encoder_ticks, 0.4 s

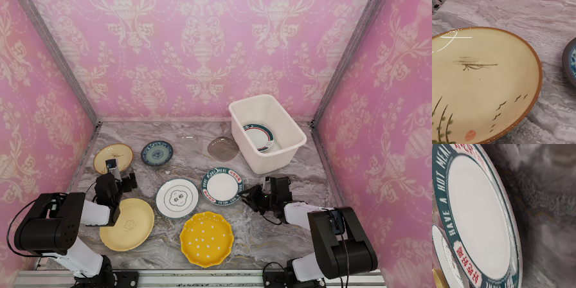R joints 9 85 25 12 -36 58, 292 -158 44, 43 67 -60, -35 -49 -80, 29. L joints 1 95 20 52 -9 -2, 384 343 66, 90 18 -39, 18 -98 -4, 93. Camera -109 -46 883, 62 0 -78, 0 -100 0
2149,3012,2332,2185,1636,2707,29,2064,3128,2273,2644,1951,2029,93

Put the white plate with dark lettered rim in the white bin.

2155,3063,2317,2283,1652,2729,29,2064,3128,2273,2644,1951,2029,93
